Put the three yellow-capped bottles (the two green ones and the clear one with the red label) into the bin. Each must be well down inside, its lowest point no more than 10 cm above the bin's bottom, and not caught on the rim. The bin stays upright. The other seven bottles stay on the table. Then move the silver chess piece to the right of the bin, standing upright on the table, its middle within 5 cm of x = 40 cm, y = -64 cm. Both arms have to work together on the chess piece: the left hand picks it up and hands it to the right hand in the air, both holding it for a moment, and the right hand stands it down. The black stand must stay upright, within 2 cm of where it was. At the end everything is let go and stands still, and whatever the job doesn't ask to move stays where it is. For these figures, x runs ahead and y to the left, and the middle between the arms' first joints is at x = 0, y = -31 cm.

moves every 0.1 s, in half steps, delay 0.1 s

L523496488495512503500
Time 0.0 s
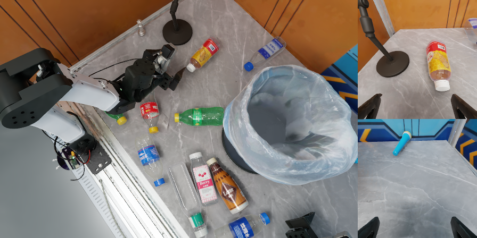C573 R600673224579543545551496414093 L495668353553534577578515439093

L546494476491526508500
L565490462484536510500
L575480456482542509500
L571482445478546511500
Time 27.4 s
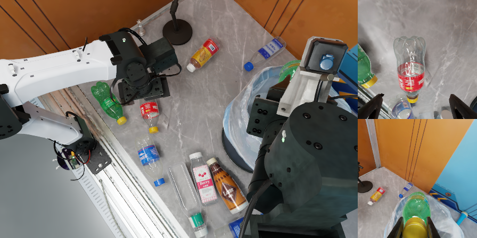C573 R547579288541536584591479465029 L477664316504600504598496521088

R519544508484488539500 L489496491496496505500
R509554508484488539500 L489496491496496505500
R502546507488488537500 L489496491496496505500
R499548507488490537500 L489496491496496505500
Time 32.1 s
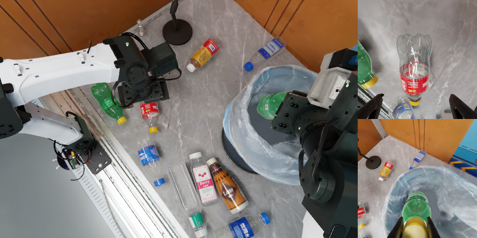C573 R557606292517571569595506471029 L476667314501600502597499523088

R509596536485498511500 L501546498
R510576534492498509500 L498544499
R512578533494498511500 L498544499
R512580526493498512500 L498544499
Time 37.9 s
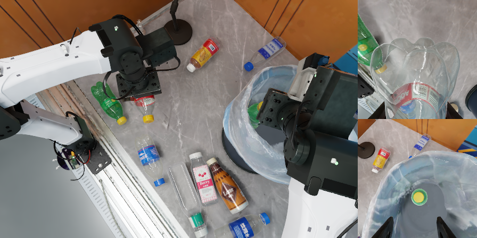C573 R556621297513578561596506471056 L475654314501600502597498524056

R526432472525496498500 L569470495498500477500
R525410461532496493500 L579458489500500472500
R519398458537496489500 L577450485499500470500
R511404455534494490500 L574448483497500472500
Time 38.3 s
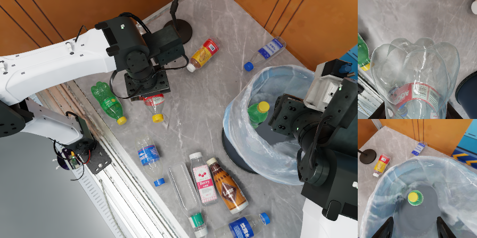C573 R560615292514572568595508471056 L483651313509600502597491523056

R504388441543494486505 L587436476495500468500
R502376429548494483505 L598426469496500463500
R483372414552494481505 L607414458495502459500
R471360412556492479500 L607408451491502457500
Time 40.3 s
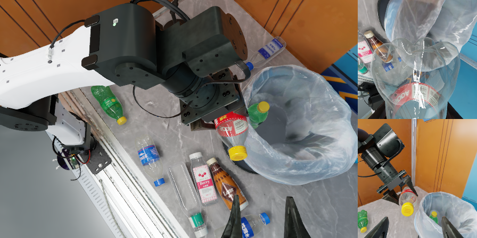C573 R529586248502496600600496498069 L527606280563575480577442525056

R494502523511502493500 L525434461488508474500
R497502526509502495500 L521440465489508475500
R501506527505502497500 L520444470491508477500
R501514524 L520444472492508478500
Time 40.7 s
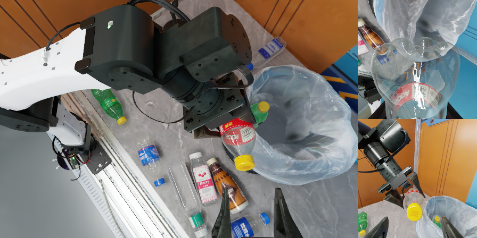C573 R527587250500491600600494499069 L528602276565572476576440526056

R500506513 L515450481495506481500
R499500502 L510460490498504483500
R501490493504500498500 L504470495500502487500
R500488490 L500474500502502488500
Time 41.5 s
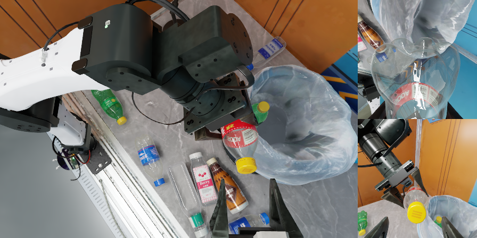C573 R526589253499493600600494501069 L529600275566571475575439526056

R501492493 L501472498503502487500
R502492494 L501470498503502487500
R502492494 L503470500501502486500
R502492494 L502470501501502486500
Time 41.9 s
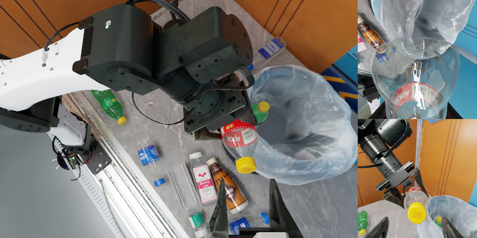C573 R526589253498492600600494501069 L529601275566571475575440526056

R502492494 L503470500500502487500
R502492494 L501470498501502486500
R501492496 L501468498501502486500
R501494496 L501468498501502486500
R501494496 L501468498501502486500
R501494496 L501468498501502486500
R501494496 L501468498501502486500
R501494496 L501468498501502486500
R503494497 L501468498501502486500
R501496498 L503468500501502486500
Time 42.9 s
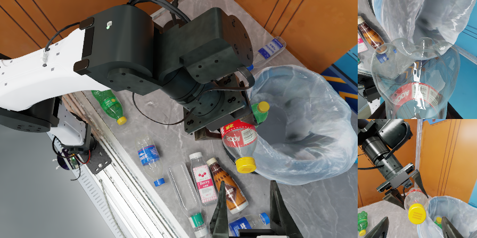C573 R526588252498492600600494501069 L529601275566571475575440526056

L503470500500502487500
L503478500500502490500
L504484498501502493500
L504486498501502493500
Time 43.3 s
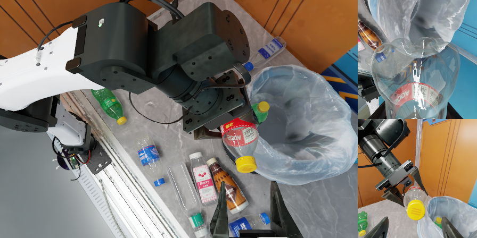C573 R526588252499491600600493501069 L528599275568569475573437526056

L503486500501502493500
L503486500501502493500
L501488498499502494500
L501488498
L503488497
L503490497
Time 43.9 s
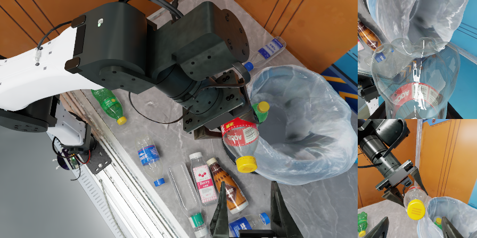C573 R526588252499491600600493501069 L529599275568569475573437526056

L503490497
L503490497
L503490497
L503490497
L503490500
L503490500
L503490497
L501490496
R503490513503502500500 L500494497500502497500
R504480527507506501500 L499500502500500500500
R505484541507506501500
R506482543507504501500
R506482534507504501500
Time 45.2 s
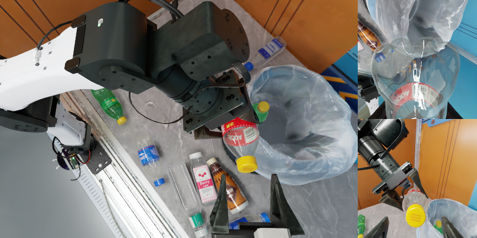C573 R526588256500490600600494500069 L529599275568569475573437526056

R504480524507504501500
R500470516511502499500
R500472516508502499500
R501484511503500500500
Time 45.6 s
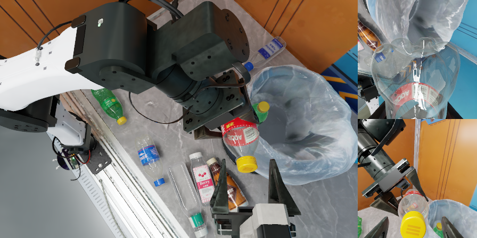C573 R527589261500490599600494499069 L529599275568569475573437526056

R499492504
R497498500500498500500
R496504499497496500500
R496504499
R497506497497498500495
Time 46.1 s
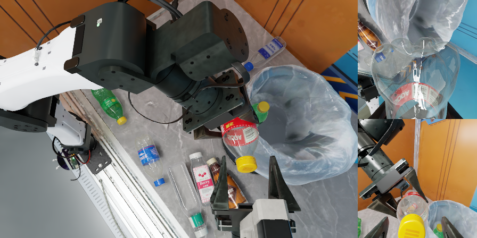C573 R527589261500490599600494499069 L528598275568569475573437526056

R497506497497498500495
R497504497497498500490
R498504499497500500490
R498506499497500500490
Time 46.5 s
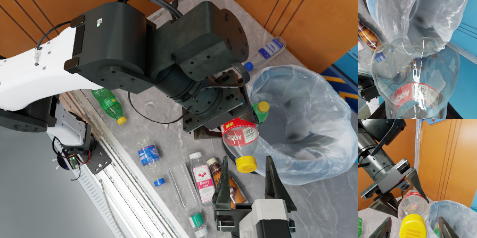C573 R526589261499490599600494500059 L528598275568569475573437526056

R498506499497500500490
R500504497497500500490
R500504497497500500490
R500504497497500500490
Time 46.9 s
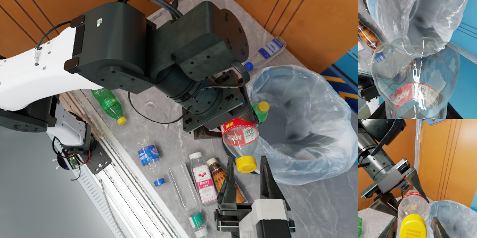C573 R526589261499490599600494500043 L528598275568569475573437526056

R500506497497500500490
R500506497497500500490
R500506500497500500490
R502506501497500500490
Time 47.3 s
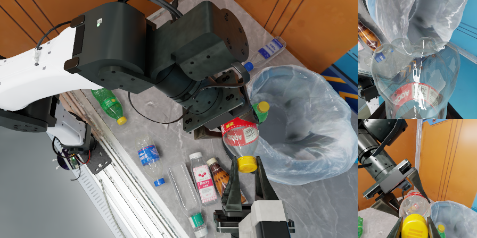C573 R526589261499490599600493501030 L528598275569569475573437526056

R502508501497500500490
R502508501497500500495
R500506500497500500495
R500508500497500500495
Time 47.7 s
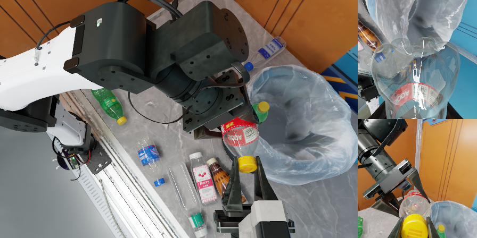C573 R526589261499490599600493501028 L528598275569569475573437526056

R500506500497500500505
R500506500
R500508500
R500508500
R500508500
R500508500
R500508500
R500506500
R500506500
R502506501
R502508501
R500506500
R502506501 L500500500500500500533
R502506501 L500500500500500500533
R502506501 L500500500500500500519
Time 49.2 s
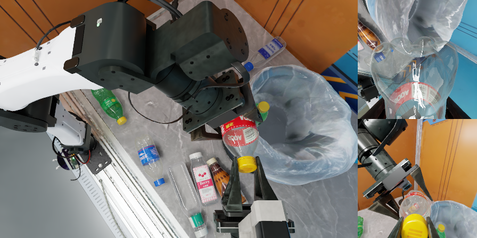C573 R526589261498490600600494501028 L528598275568569475573437526079

hold
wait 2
L478484505499502502500
L457466509497504503500
L437450520499502502500
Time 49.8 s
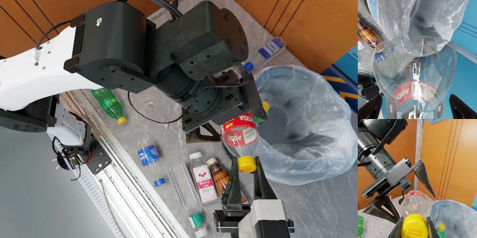C573 R526590261498491600600494501028 L527598276568569475574438526088

L425442529503500500500
L434462524
R518500507492508501500 L444496537510496510500
R534498515486514501500 L452526552514490517500
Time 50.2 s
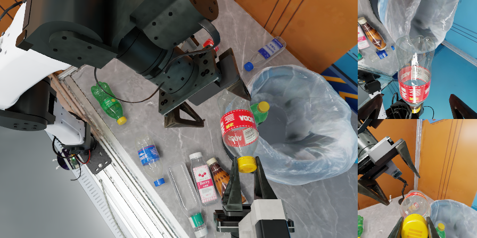C573 R526590261499491600600494501028 L519590280569568476572436528088

R549494522482518503500 L457546568518484522500
R539486519487516503500 L470540553516488518500
R540482517486516501500 L477538559518488512500
R543482520483516502500 L484538567521486509500
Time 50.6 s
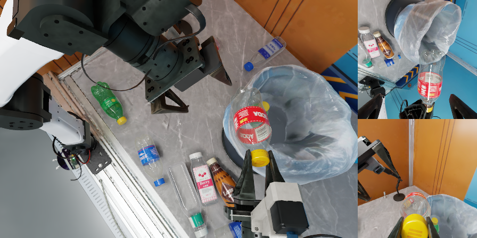C573 R532591264506499600600495494028 L513594288565574484575441529088

R552476525480518502500 L484542583523482506500
R554480526479516503500 L481540583525482505500
R551490523475516505500 L473542577522484508500
R549496525472516506500 L469542573522486511500
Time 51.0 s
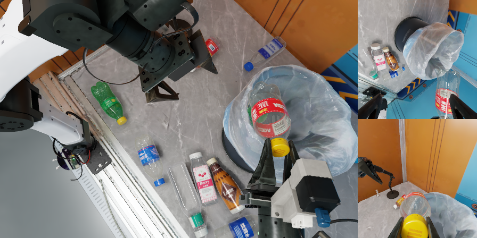C573 R540587268514508599599496487028 L508602299560580494577445532088

R536500519476512504500 L477530556519490508500
R536506519476510504500 L472536552517490511500
R538510520475512505500 L464542553517490514500
R544506526472512506500 L453552560517486517500
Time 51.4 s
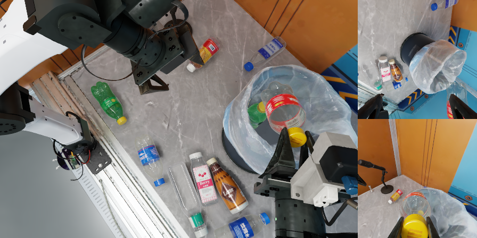C573 R546587272519521596598497481028 L503608306556583502578447534088

R533504519479510503500 L463538548515490513500
R532510518476510504500 L460538545514490514500
R532518518475510505500 L458542545516492516500
R539516525472510506500 L445556551515488520500
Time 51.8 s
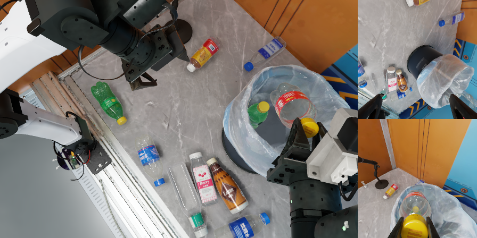C573 R551588275523532592597497477028 L496615313549587508579452537088

R532518518476510504500 L456544541514492517500
R530526514475510505500 L454542537512492517500
R528528513473508504500 L450544536513492519500
R534528518472510506500 L436556540511490522500
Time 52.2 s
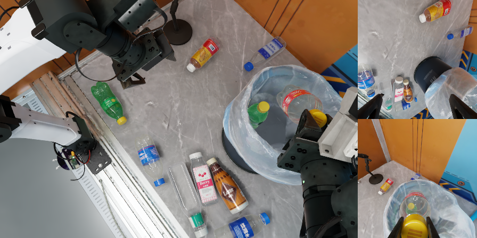C573 R556591279526543586596497473028 L488623317541590513581457540088

R528526513476508504500 L449544533510492519500
R528536507473508504500 L447544529509494520500
R529540503472508506500 L444548527509494520500
R535540505469510506500 L430560528508492525500
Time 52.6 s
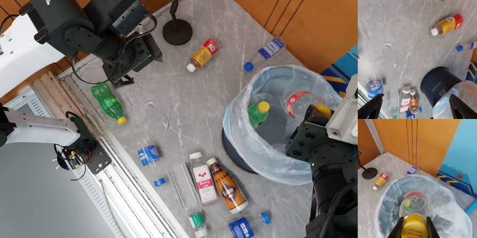C573 R561595282528554580595496469028 L479631321533593517582463544088

R527536504475508505500 L443546523508494522500
R523542498473508504500 L444544518508494522500
R523544491472508506500 L439548517507494524500
R528542492472508506500 L425560516504492527500
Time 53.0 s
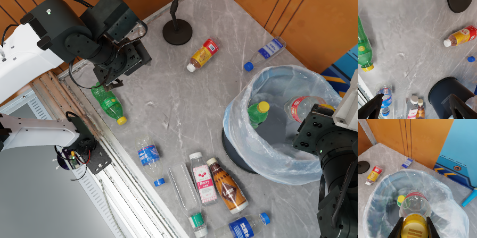C573 R566599284529563572594495466028 L471638323525595519582469547088

R525538492476508504500 L437546513504494524500
R517540488478506505500 L438546509504496524500
R514538486479506503500 L435548506502496525500
R516532487482506503500 L422560501501494530500
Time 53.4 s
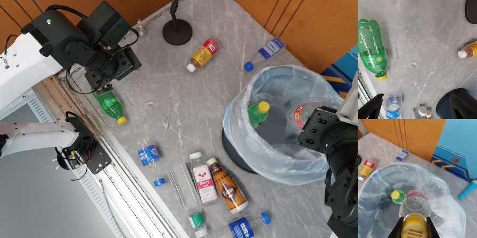C573 R569604283530570565593494463028 L462646324517597520582476551088

R515526491485504503500 L436546502501496527500
R503516497490500502500 L436546496500496526500
R492508504496496502500 L436544496500496526500
R486502507499494502500 L431548493497494526500
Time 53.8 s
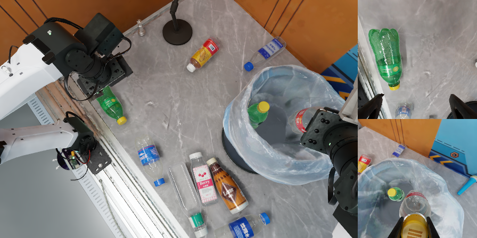C573 R571606283530573561592494462028 L453654323508598519582483554088

R485500509502494501500 L441540493498496524500
R489498507 L450532495498498522500
R489500507 L455528494499500520500
R491498505 L458524494498500519500
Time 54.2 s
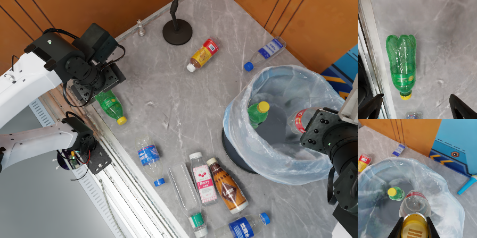C573 R571606283530574561592494462028 L446660321501598518581489557088

R491498505 L463520495498500519500
R491496505 L465518495498500519500
R491494505 L468516495499500517500
R491494505 L475512490493500515500
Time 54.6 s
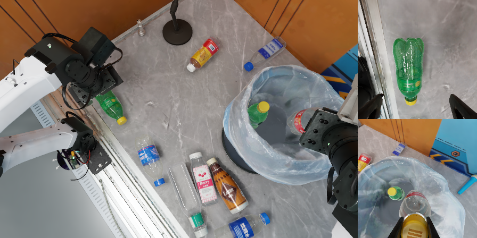C573 R571607283530574560592494462028 L443662320498598517581491558088

R491494505 L480506486490500512500
R491494505 L484502484488500511500
R491492505 L486502483488500511500
R491492505 L486502486490500510500
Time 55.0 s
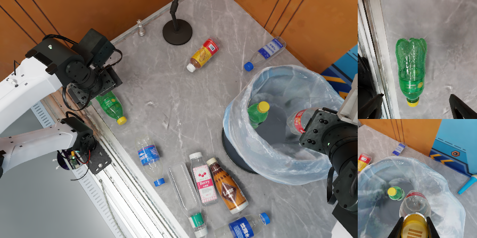C573 R571607283530574560592494462028 L442663320497599516581493558088

R491492505 L487500487491500511500
R491492505 L486500489492500509500
R491492505 L486500489492500509500
R492492504 L488500490492500509500
R492492504 L488500490492500509500
R491492505 L488500490492500509500
R491492505 L488500490492500509500
R492492504 L488500490492500509500
R491492505 L488500490492500509500
R492492504 L489498491495500509500
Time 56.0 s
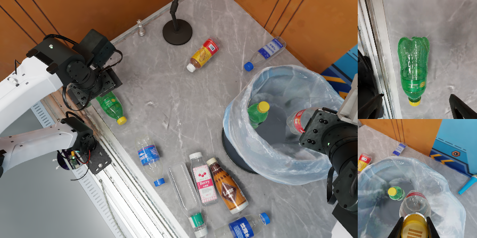C573 R571607283530574560592494462028 L442663319496599514581495558088

R492492504 L493496496
R491492505 L494494501
R491492505 L494496501
R492492504 L495496503
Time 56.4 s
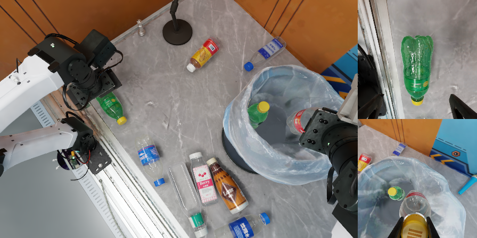C573 R571607283530574560592494462028 L441663318494599512581498558088

R492492504 L496496505
R492492504 L496496505
R492492504 L496496505
R492492504 L496496505
R493492505 L496496505
R495492503 L496496505
R496492502 L496498502
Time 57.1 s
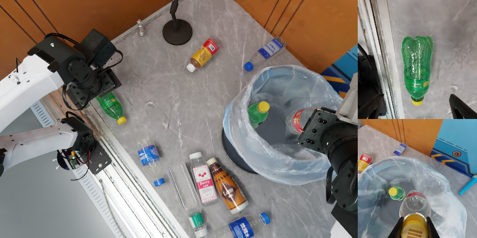C573 R570607283529574561593494463028 L441663318494599512581498558088

R497494503
R496492502
R497492503
R496494502
R496494502
R496494502
R496494502
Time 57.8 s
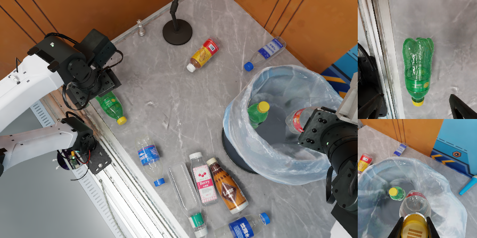C573 R570607283529574561593494463028 L441663318493599513581498558088

R496494502
R497494500
R497494500
R497494500
R497494500
R497494500
R497494500
R500494500
R500494500
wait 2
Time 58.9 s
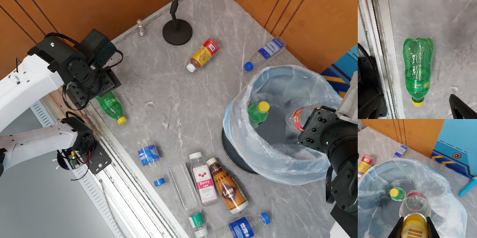C573 R570606284529573562593494463028 L441663318493599513581498558088

hold
hold
hold
R500504500
R500506500
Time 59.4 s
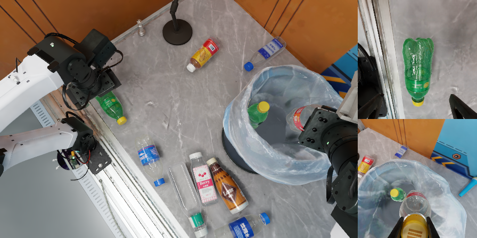C573 R570605284529573562593494463028 L441663319493599513581498558088

R501506498
R500508500
R500508500
R511534512494504501500 L506516502495502496500
R522560523489508501500 L513532503494502492500
R525566526489508501500 L514536501492502494500
R519582534486508501500 L513544500491500492500
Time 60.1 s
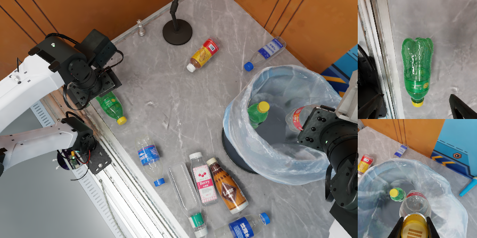C573 R570607284529573561593494463028 L441664319493599512581498558088

R514596537483506502500 L512542502492500494500
R509590533483506502500 L509540502494500492500
R509596533483506502500 L507544501495500493500
R510600529482508500500 L507548501495500493500
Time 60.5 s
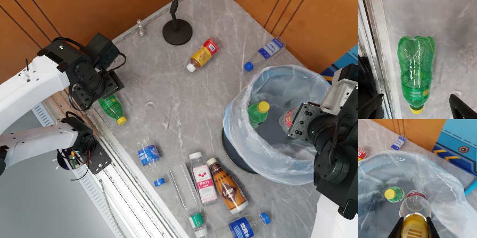C573 R571618289529578556593492464028 L442669319494599510581499559088

R510598526481508498500 L507548501495500493500
R510604526480506496500 L507548501495500493500
R508608525478502495500 L506548502497500495500
R510602519481500495500 L506546502497502495500
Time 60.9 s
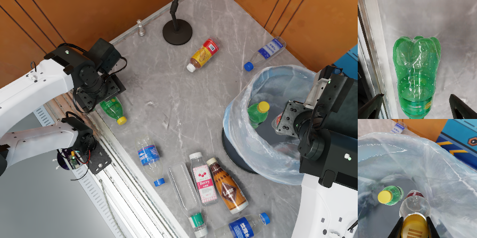C573 R571630292529582549593489464028 L442675319494599509580499559088

R511606515483496502500 L504546501497502495500
R514608511488494508500 L504544501497502495500
R512588510492496509500 L506536499497502495500
R511582509492496509500 L506532499497502495500
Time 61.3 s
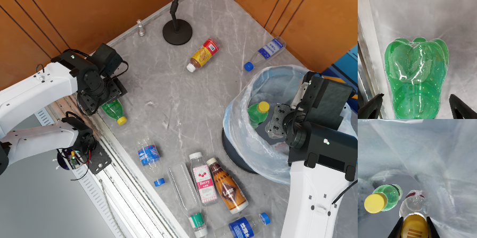C573 R570643294527586544594487467028 L441680319494599509581499559088

R513574506494496508500 L504530498497500495500
R514566501493496505500 L503530497497500495500
R513562497492498506500 L501528496495500496500
R508538494492502501500 L498514496498500499500
